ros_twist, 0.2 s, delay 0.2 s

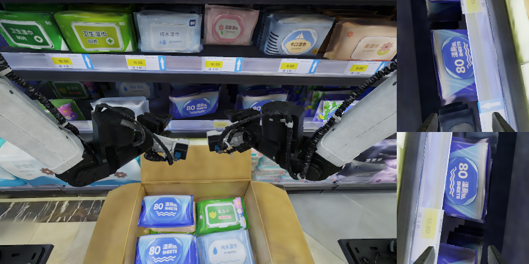R 328 -94 87, 85 47 -26, 24 11 97, 50. L 323 81 76, 82 -51 -26, -21 16 -96, 51. Camera -73 2 431, 72 -2 -70, -2 -100 1

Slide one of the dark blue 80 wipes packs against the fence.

right_twist: {linear: {x: 0.000, y: 0.000, z: 0.000}, angular: {x: -0.01, y: 0.02, z: 0.01}}
right_gripper: {position: 0.050}
left_twist: {linear: {x: 0.002, y: -0.001, z: -0.003}, angular: {x: 0.00, y: 0.00, z: 0.00}}
left_gripper: {position: 0.050}
